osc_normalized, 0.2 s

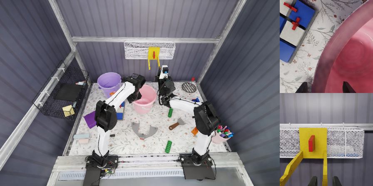R 504 -96 372, 95 0 31, 0 -100 -1, 21. L 383 109 172, 23 12 -97, 48 -88 1, 47. Camera -141 71 878, 64 -2 -76, -2 -100 1

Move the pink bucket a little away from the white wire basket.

[0.000, 0.000, 0.000, 0.000, 0.000, 0.000, 0.55, -0.001, 0.004, 0.003, 0.000, 0.000, 0.000, 0.00]
